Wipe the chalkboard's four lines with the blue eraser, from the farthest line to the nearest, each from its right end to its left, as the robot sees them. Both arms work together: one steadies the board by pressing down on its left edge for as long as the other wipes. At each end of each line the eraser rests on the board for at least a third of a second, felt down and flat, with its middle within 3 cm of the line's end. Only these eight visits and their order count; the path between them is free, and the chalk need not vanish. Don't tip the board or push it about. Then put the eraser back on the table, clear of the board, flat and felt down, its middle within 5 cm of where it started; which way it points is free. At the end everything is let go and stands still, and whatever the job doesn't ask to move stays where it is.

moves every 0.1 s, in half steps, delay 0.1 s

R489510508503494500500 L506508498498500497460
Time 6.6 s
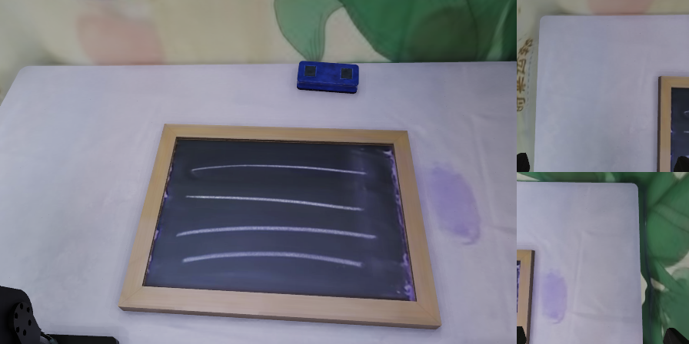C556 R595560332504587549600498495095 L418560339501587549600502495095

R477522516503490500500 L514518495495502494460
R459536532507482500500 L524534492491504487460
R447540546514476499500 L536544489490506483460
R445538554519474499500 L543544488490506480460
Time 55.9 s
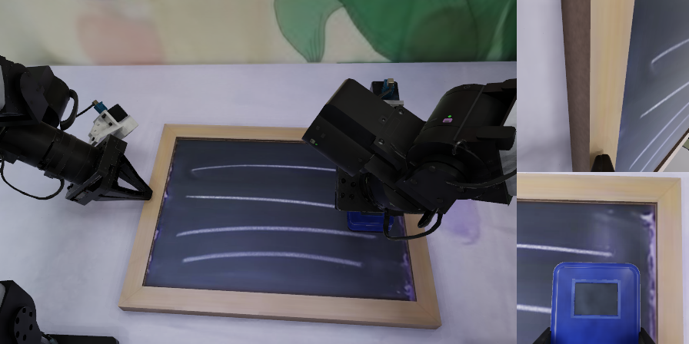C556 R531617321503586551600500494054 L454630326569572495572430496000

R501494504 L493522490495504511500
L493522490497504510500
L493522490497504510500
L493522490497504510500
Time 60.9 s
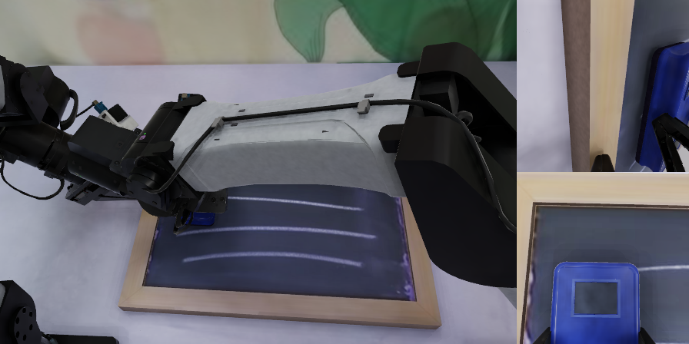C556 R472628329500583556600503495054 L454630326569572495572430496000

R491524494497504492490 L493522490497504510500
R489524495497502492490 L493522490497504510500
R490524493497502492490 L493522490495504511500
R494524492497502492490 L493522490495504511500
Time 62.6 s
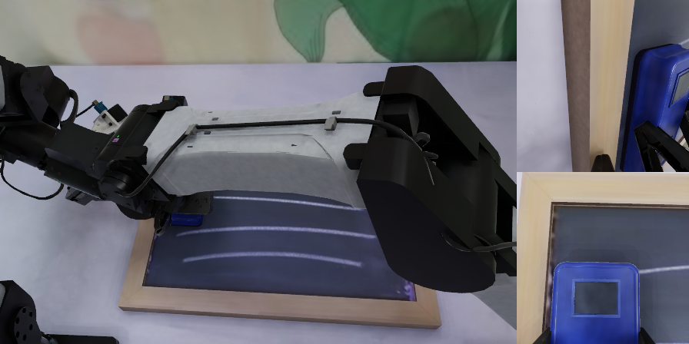C556 R468628330503582557600500494054 L454630326569572495572430496000

R503516493 L493522490497504510500
R504516495 L493522490495504511500
R504516495 L493522490495504511500
R504516495 L493522490497504510500
R504516495 L493522490497504510500
R504514495 L493522490497504510500
R503514493 L493522490495504511500
R503514493 L493522490497504510500
R503514493 L493522490497504510500
R504514495 L493522490497504510500
R503514493 L493522490495504511500
R504504492 L493522490495504511500
R504494492 L493522490497504510500
R513468491 L493522490497504510500
R523440488 L493522490497504510500
R549430482 L493522490497504510500
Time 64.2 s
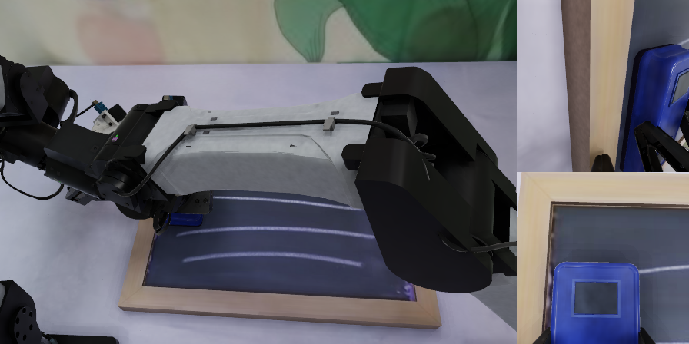C556 R468628330504583556600500493054 L454630326569572495572430496000

R573420475 L493522490495504511500
R587412474 L493522490495504511500
R586414480506500505490 L491522491497504510500
R579418493513500511490 L493522490497504510500
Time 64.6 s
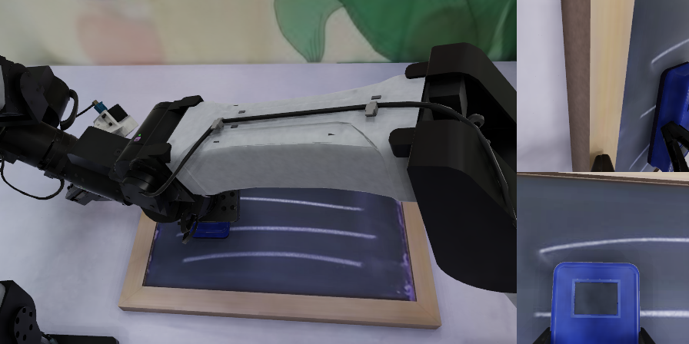C556 R480627323509586549600493494054 L454630326569572495572430496000

R575420498516500516490 L493522490497504510500
R544422510518500519490 L493522490495504511500
R541424512517498520490 L493522490495504511500
R544428510520498520490 L493522490497504510500
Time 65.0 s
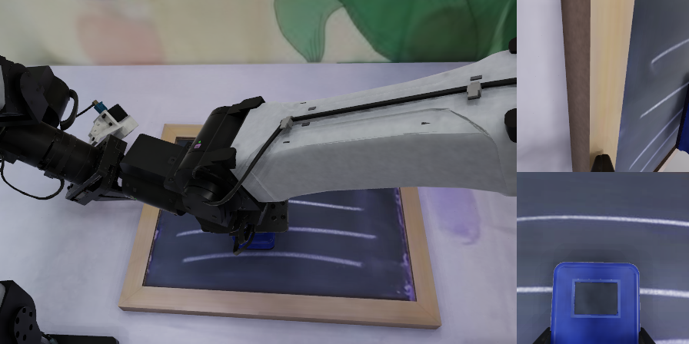C556 R494625319511587548599491493054 L454630326569572495572430496000

R567434504517498517490 L493522490497504510500
R546432509519498516490 L493522490497504510500
R543430511517496517490 L493522490497504510500
R546436509519496516490 L493522490495504511500
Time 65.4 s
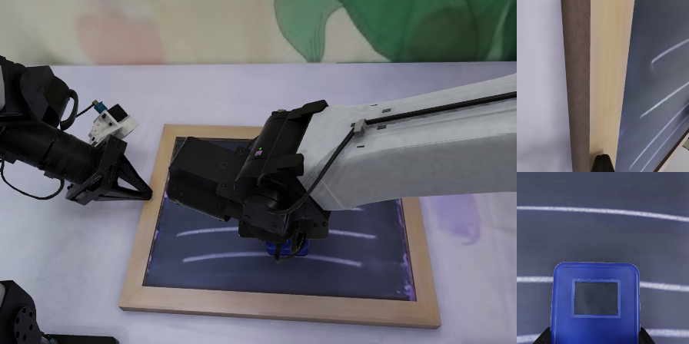C556 R505624316510587548599492492054 L454630326569572495572430496000

R568442502517496513490 L493522490495504511500
R550440508517496513490 L493522490497504510500
R547442510518496514490 L493522490497504510500
R550446508518496514490 L493522490497504510500
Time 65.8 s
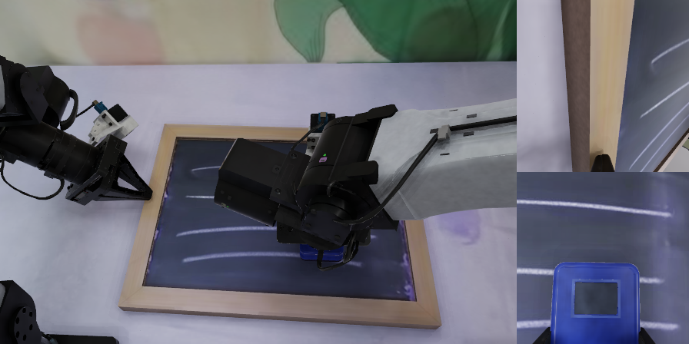C556 R516622313510587548599494492054 L454630326569572495572430496000

R561452503518496512490 L493522490495504511500
R552450507518496512490 L493522490495504511500
R537450510518494512490 L493522490497504510500
R529456513517496510490 L493522490497504510500
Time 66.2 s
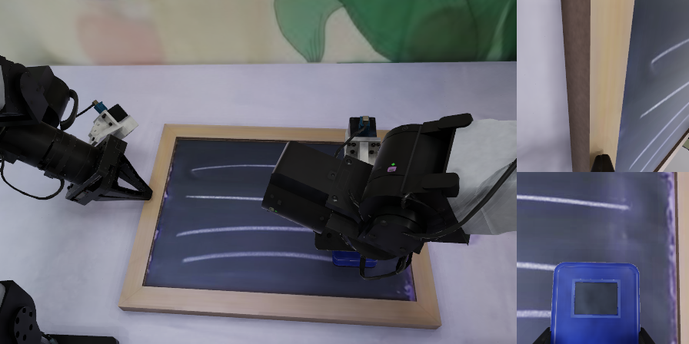C556 R527621310509587548600495492054 L454630326569572495572430496000

R525458514517496510490 L493522490495504511500
R519460513516496508490 L493522490495504511500
R515460514517496510490 L493522490497504510500
R513460515517496510490 L491522491497504510500
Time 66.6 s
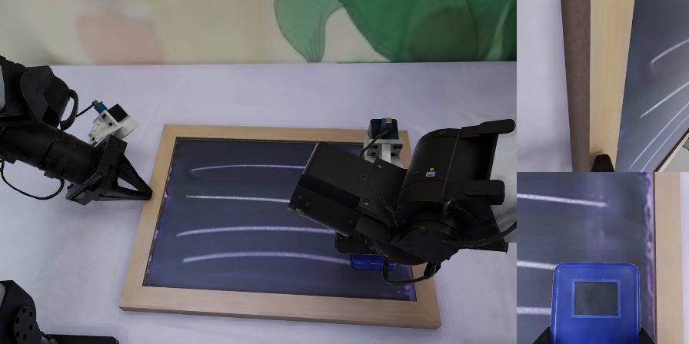C556 R532621309508587549600495492054 L454630326569572495572430496000

R513460515516496508490 L493522490497504510500
R512460516516496508490 L493522490495504511500
R512460516516496508490 L493522490495504511500
R511462515516496508490 L493522490497504510500
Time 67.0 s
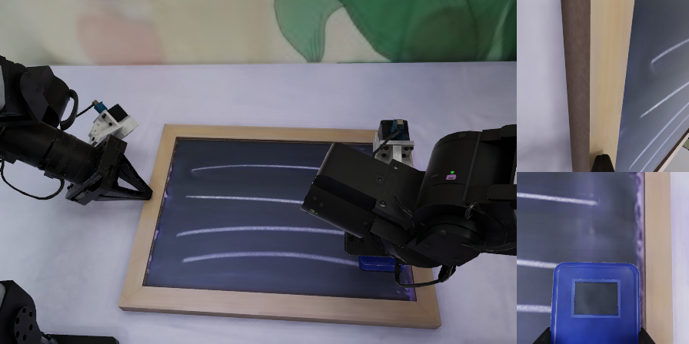C556 R534621309508587549600496492054 L454630326569572495572430496000

R506462518516496508490 L493522490497504510500
R500462517516496508490 L493522490497504510500
R498462518516496508490 L493522490495504511500
R498462518516496508490 L493522490497504510500
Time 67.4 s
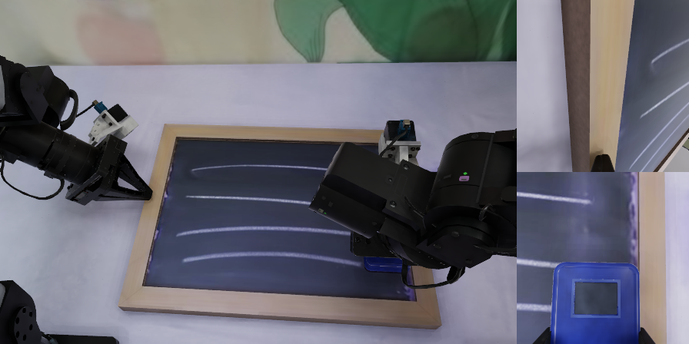C556 R535621308507587549600496492054 L454630326569572495572430496000

R498462518516498508490 L493522490497504510500
R498466518515498507490 L493522490495504511500
R499476516512500503490 L493522490495504511500
R499484513510500500490 L493522490497504510500
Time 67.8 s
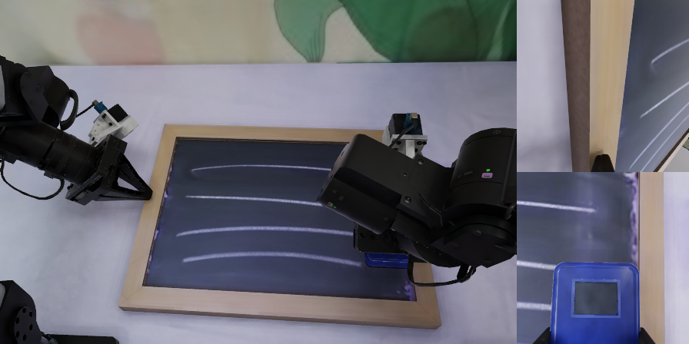C556 R535618309504586551600500494054 L454630326569572495572430496000

R499492508507500500490 L493522490497504510500
R497494507 L493522490497504510500
R498496504 L493522490495504511500
L493522490495504511500
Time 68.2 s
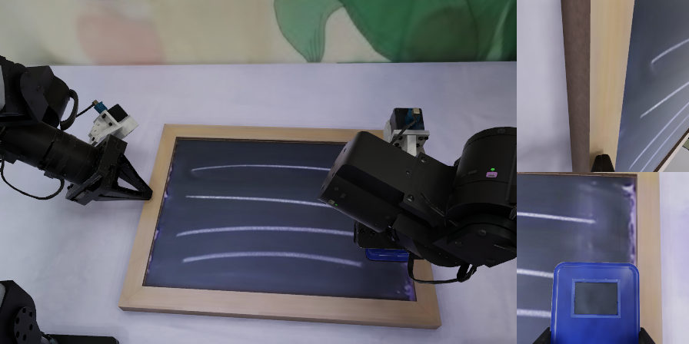C556 R535616311504584554600499494054 L454630326569572495572430496000

L493522490497504510500
L493522490497504510500
L493522490495504511500
L493522490497504510500
R499516498 L493522490497504510500
R500530500501502502490 L493522490497504510500
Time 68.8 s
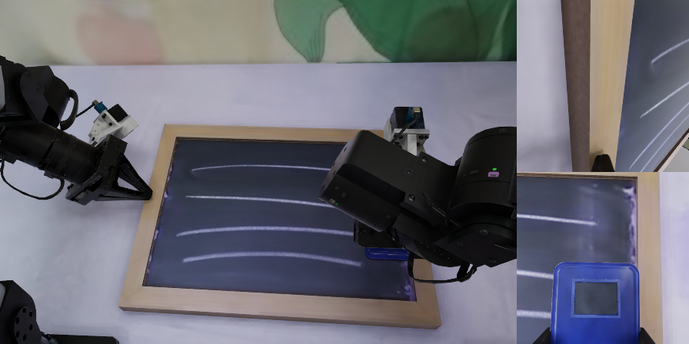C556 R535616311503583555600500494054 L454630326569572495572430496000

R502552499503502500490 L493522490497504510500
R502566499504502499490 L491522491497504510500
R498562501 L493522490497504510500
R494548505 L493522490497504510500
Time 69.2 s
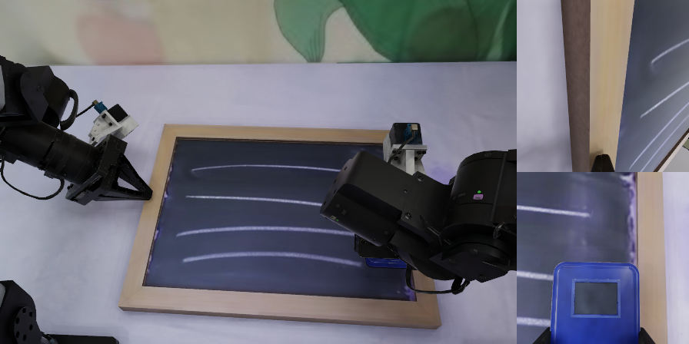C556 R537624311505583555600498494054 L454630326569572495572430496000

R487534502505502506490 L493522490497504510500
R487530499504502505490 L493522490497504510500
R492532496 L493522490495504511500
R495532494 L493522490497504510500
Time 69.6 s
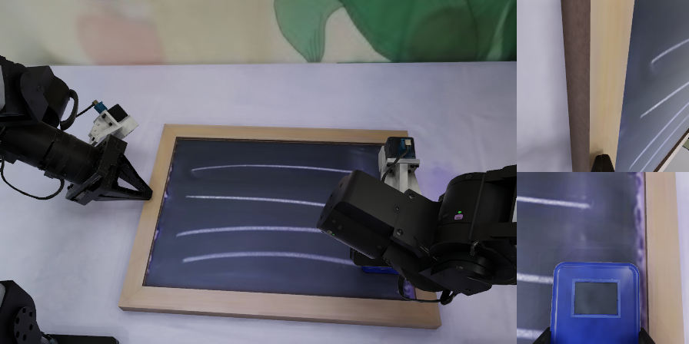C556 R536628311504582557600500494054 L454630326569572495572430496000

R499538488 L493522490497504510500
R501542487 L493522490495504511500
R501538487494502502490 L493522490495504511500
R501534487492502503490 L493522490497504510500
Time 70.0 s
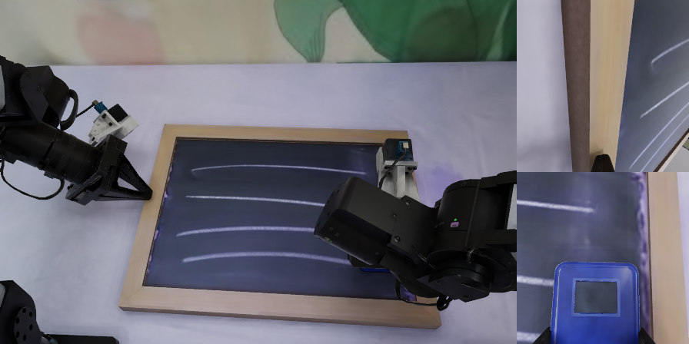C556 R536628312504580560600499494054 L454630326569572495572430496000

R501532487490502503490 L493522490497504510500
R501530487490502503490 L493522490495504511500
R501524487490502503490 L493522490495504511500
R501520487490502503490 L493522490497504510500
R495514489490502503490 L493522490497504510500
R489510491490502503490 L493522490495504511500
R477510492490502503490 L493522490497504510500
R464510491490502503490 L493522490497504510500
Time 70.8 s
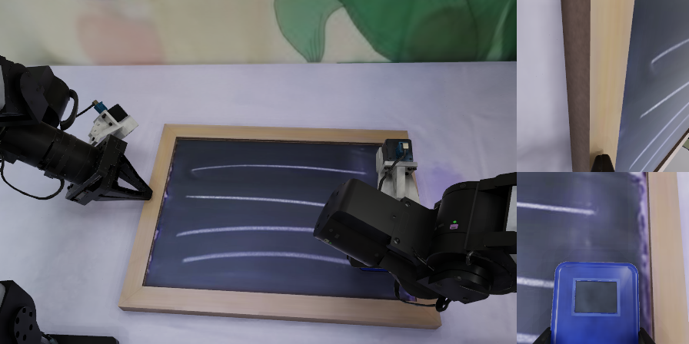C556 R535628312504579561600500494054 L454630326569572495572430496000

R450510492490500503490 L493522490497504510500
R441510491490500503490 L493522490495504511500
R429510490490500503490 L493522490495504511500
R420512489490500503490 L493522490497504510500
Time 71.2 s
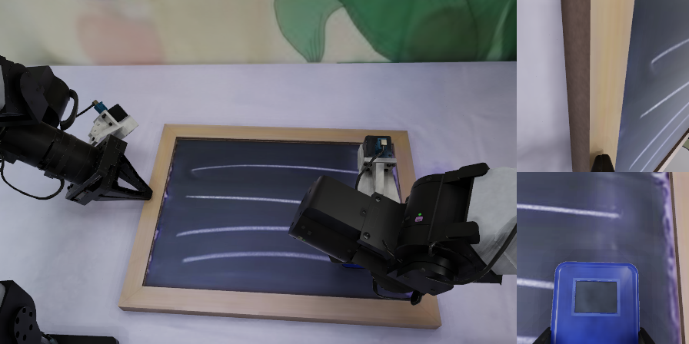C556 R529628313504580560600500494054 L454630326569572495572430496000

R413512489491502501490 L493522490497504510500
R410512488491502501490 L493522490497504510500
R432512488491502501490 L493522490497504510500
R435512488491502501490 L493522490495504511500
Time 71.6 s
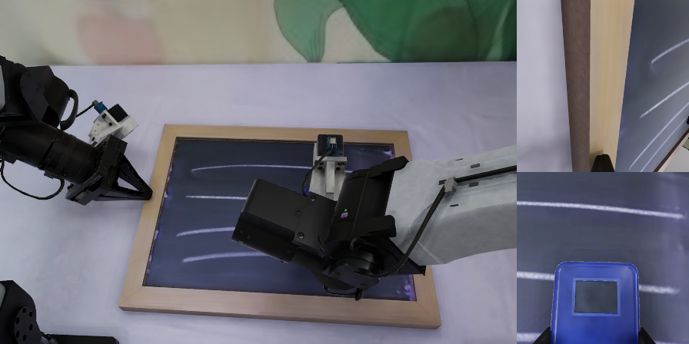C556 R513628314503580560600501495054 L454630326569572495572430496000

R432514488492504499490 L493522490497504510500
R420514489492502499490 L493522490497504510500
R415514488492502499490 L493522490497504510500
R419514487490502497490 L493522490495504511500
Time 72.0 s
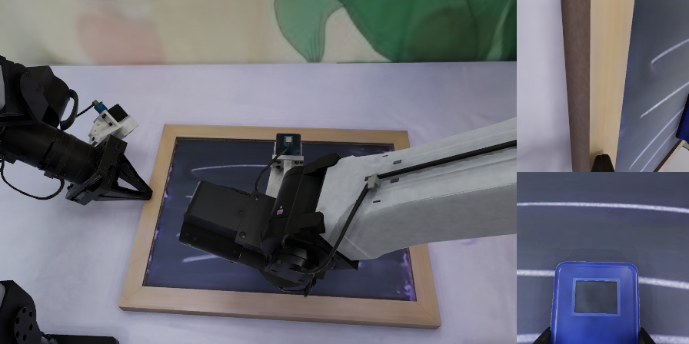C556 R502628314502580560600502494054 L454630326569572495572430496000

R420514489492502496490 L493522490495504511500
R419516487492502496490 L493522490497504510500
R422518485491502494490 L493522490497504510500
R428518485493502493490 L493522490497504510500
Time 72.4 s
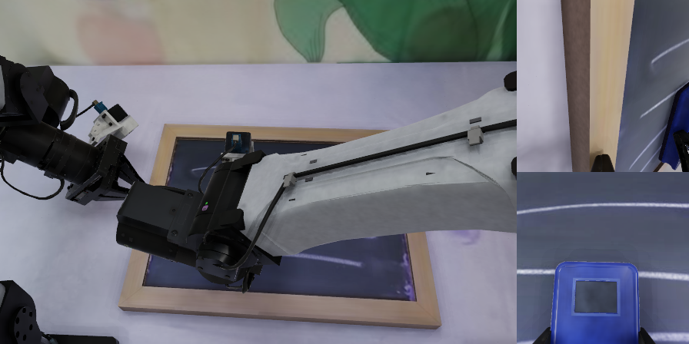C556 R487628315501580560600503494054 L454630326569572495572430496000

R453520487493502493490 L493522490495504511500
R467522485491502491490 L493522490497504510500
R474524484493502490490 L493522490497504510500
R469522485493502493490 L493522490495504511500
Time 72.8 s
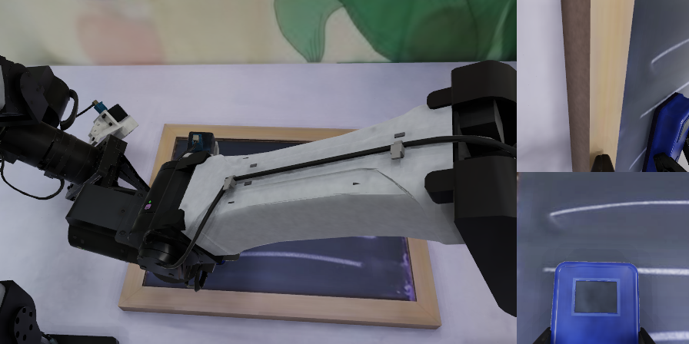C556 R477628315501581559600503494054 L454630326569572495572430496000

R471524484493502493490 L493522490495504511500
R481524484493502493490 L491522491497504510500
R484524484493502493490 L493522490495504511500
R488524484493502493490 L493522490497504510500
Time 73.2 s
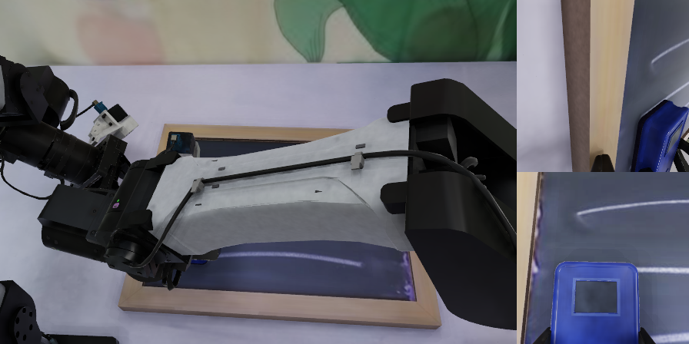C556 R471628315501581559600503494054 L454630326569572495572430496000

R487524485493502493490 L493522490497504510500
R486526483494500495490 L493522490495504511500
R487526482494500495490 L493522490495504511500
R494526482493500493490 L493522490497504510500
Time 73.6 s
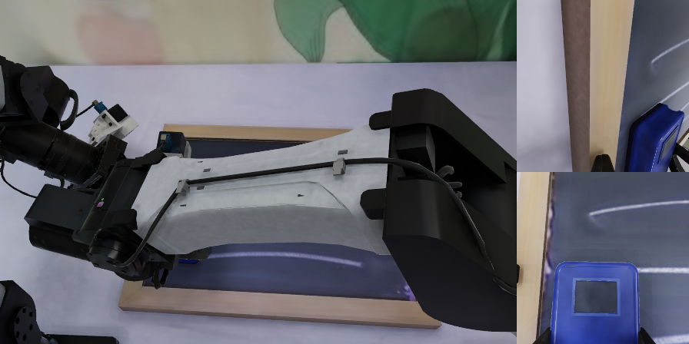C556 R468628315502581559600503493054 L454630326569572495572430496000

R497526482493500493490 L493522490497504510500
R501526484494502495490 L493522490497504510500
R501526484494502495490 L493522490497504510500
R501526484494502495490 L493522490495504511500
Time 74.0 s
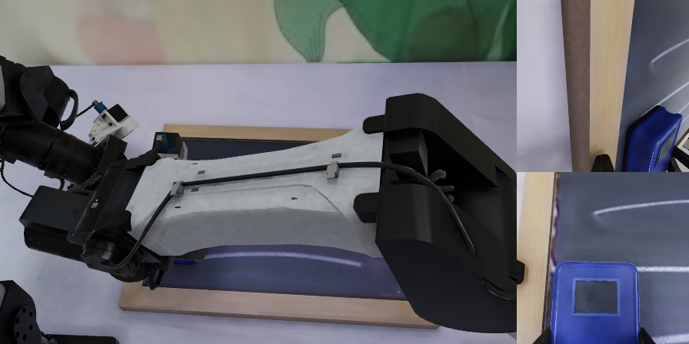C556 R468628315502581559600502493054 L454630326569572495572430496000

R501526484494500495490 L493522490497504510500
R504524485492500496490 L493522490497504510500
R502522486493500497490 L493522490497504510500
R503520488492500499490 L493522490495504511500
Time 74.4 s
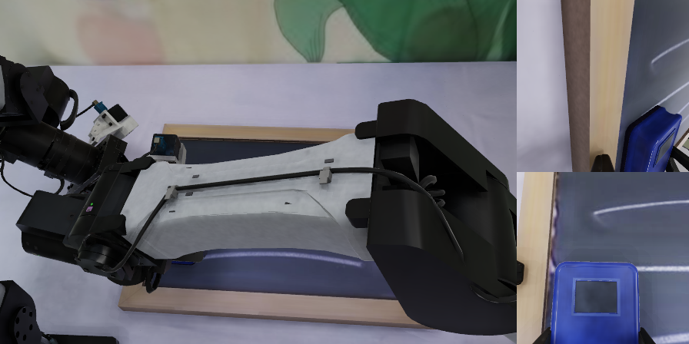C556 R467628315503580560600501493054 L454630326569572495572430496000

R501520487492500499490 L493522490495504511500
R501520487492498499490 L493522490497504510500
R502520489492498499490 L493522490497504510500
R502518489492498499490 L493522490497504510500
R503518488493498497490 L493522490497504510500
R503518488493498497490 L493522490497504510500
R503518488493498497490 L493522490497504510500
R505518489493498497490 L493522490495504511500
R503518488493498497490 L493522490495504511500
R503518488493498497490 L493522490497504510500
R505518489493498497490 L493522490497504510500
R505506489493498497490 L493522490497504510500
R503496488493498497490 L493522490495504511500
R512474486493494497490 L493522490495504511500
R516452484493488497490 L493522490497504510500
R530438481493472497490 L493522490497504510500
R543426481495458496490 L493522490495504511500
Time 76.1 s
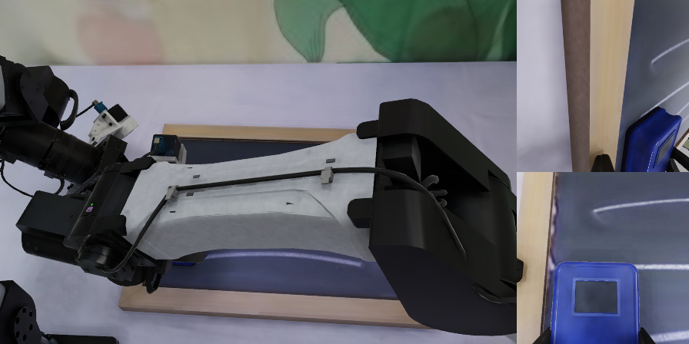C556 R468628314503581559600500495054 L454630326569572495572430496000

R553422489499448498490 L491522491497504510500
R548418502507442503490 L493522490497504510500
R545420514515440507490 L493522490497504510500
R541420522519440509490 L493522490495504511500
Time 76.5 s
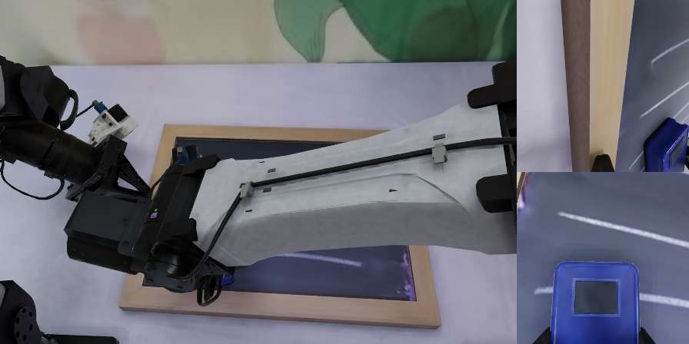C556 R479627305494588548598496519054 L454630326569572495572430496000

R539422531522442514490 L493522490495504511500
R536422533523442515490 L493522490497504510500
R536422533524442517490 L493522490497504510500
R535422531526442516490 L493522490497504510500
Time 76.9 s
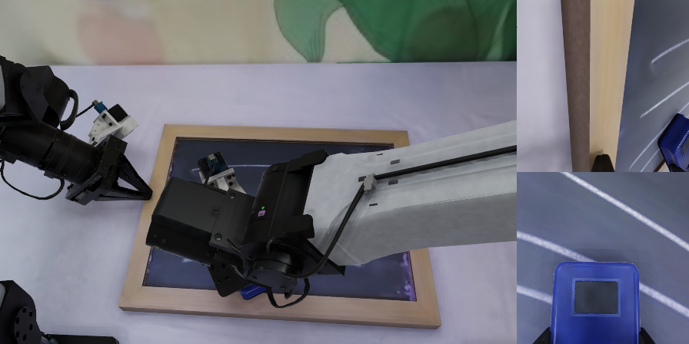C556 R491627302481590540588498547054 L454630326569572495572430496000

R535424531527442517490 L493522490495504511500
R532424531528442519490 L493522490495504511500
R534426530528442519490 L493522490497504510500
R534428530528442519490 L493522490497504510500
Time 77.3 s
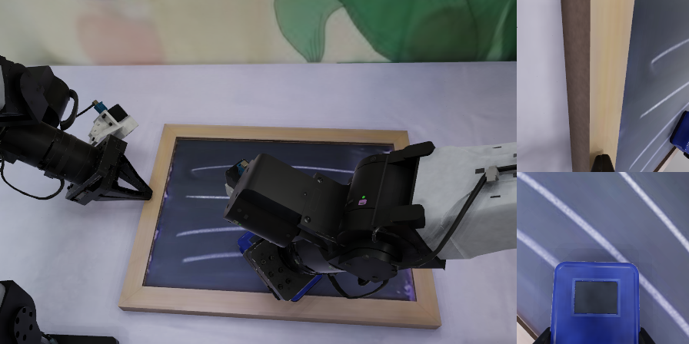C556 R501626300469590530572502570054 L454630326569572495572430496000

R537430527527440517490 L493522490495504511500
R540434528527440517490 L493522490495504511500
R542438524528440515490 L493522490497504510500
R548446519528438512490 L493522490497504510500
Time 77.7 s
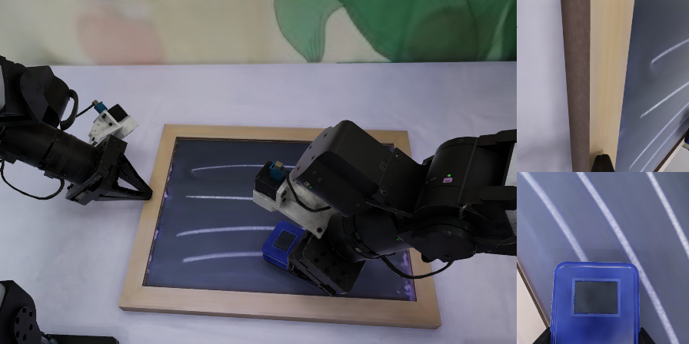C556 R510623300458589518550506586054 L454630326569572495572430496000

R549452514527440510490 L493522490495504511500
R548458512526444508490 L493522490495504511500
R541460512526452508490 L493522490497504510500
R534464513527464507490 L493522490497504510500
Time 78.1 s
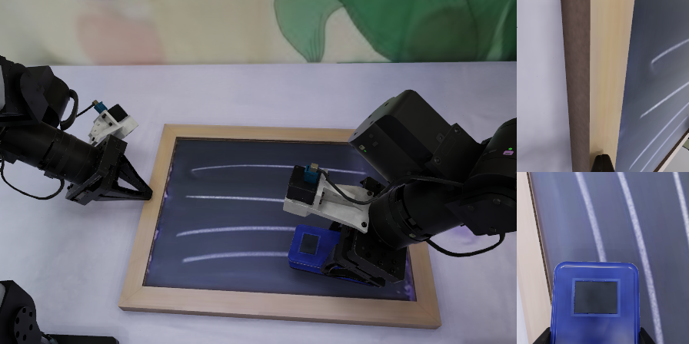C556 R518621299451587506526508596054 L454630326569572495572430496000

R531468515526474506490 L493522490495504511500
R527468517526480506490 L493522490495504511500
R525470524526486506490 L493522490497504510500
R523470525526490506490 L491522491497504510500
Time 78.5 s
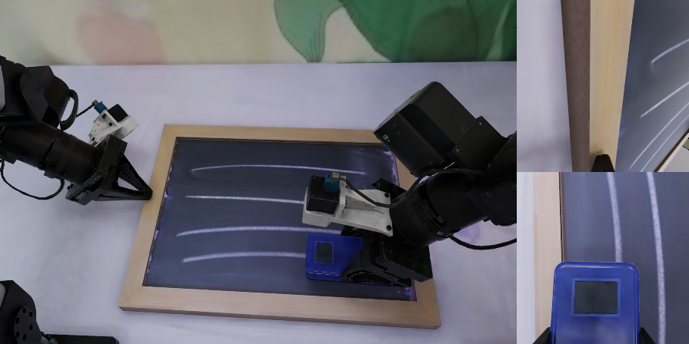C556 R522620296449586499513509599054 L454630326569572495572430496000

R523472525525492504490 L493522490495504511500
R524472527525492504490 L493522490495504511500
R520472528527494503490 L493522490497504510500
R515472528527496503490 L493522490497504510500
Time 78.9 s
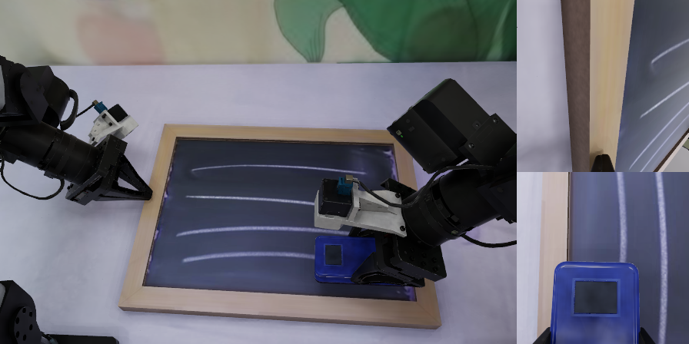C556 R525620296448585497508509599054 L454630326569572495572430496000

R510472527527498503490 L493522490495504511500
R508474531525500504490 L493522490495504511500
R508474531525502504490 L493522490497504510500
R509474533525502504490 L493522490497504510500
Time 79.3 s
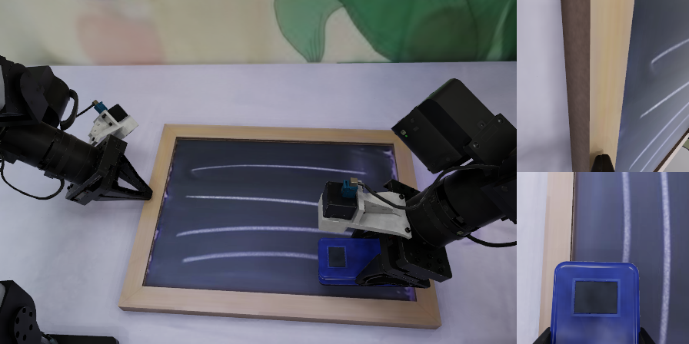C556 R525620295448585496506508599054 L454630326569572495572430496000

R507476530524502502490 L493522490495504511500
R506486525517502500490 L493522490497504510500
R504496519510504497490 L493522490497504510500
R501498514506504498490 L493522490497504510500
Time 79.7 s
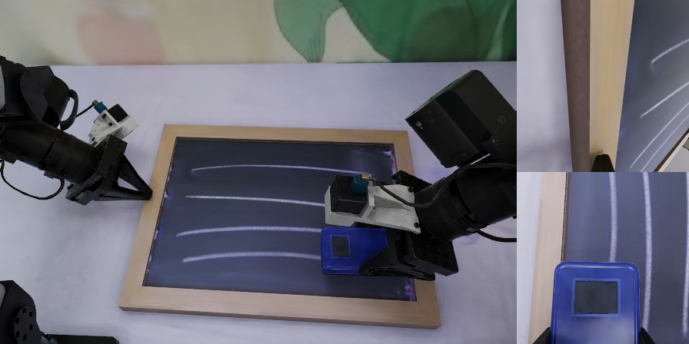C556 R526617298446584503506500600054 L454630326569572495572430496000

R498496511 L493522490497504510500
R497496507 L493522490495504511500
R497496502 L493522490497504510500
R497496502 L493522490495504511500
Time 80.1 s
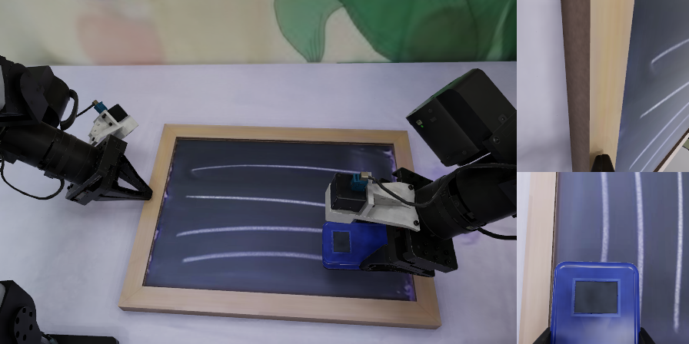C556 R527617299447585505507498600054 L454630326569572495572430496000

R496496501 L493522490495504511500
R496496501 L493522490497504510500
R497496500 L493522490497504510500
R497496500 L493522490495504511500
L493522490497504510500
L493522490497504510500
L493522490495504511500
L493522490495504511500
L493522490497504510500
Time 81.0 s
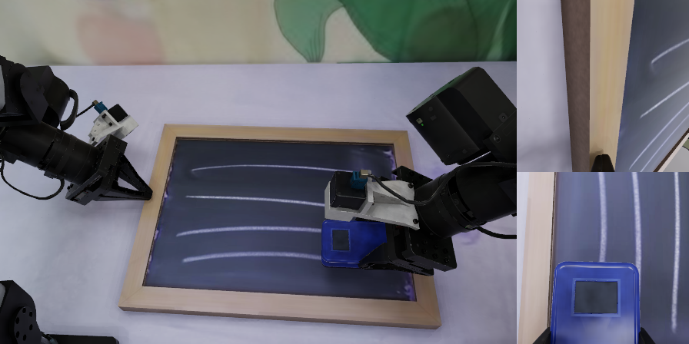C556 R526617299447585506507498600054 L454630326569572495572430496000

L493522490497504510500
L493522490497504510500
R500516500500498503490 L493522490495504511500
R500530500501498504490 L493522490495504511500
R500550497500498507490 L493522490497504510500
R503570490499498508490 L493522490497504510500
R501564492499496508490 L493522490495504511500
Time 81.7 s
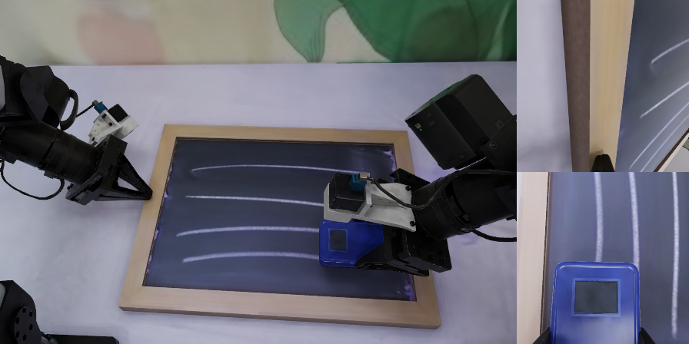C556 R527622300446584506508498600054 L454630326569572495572430496000

R496550495501496509490 L493522490495504511500
R496534501503496508490 L493522490497504510500
R500530500503496508490 L493522490497504510500
R505532496501496504490 L493522490495504511500
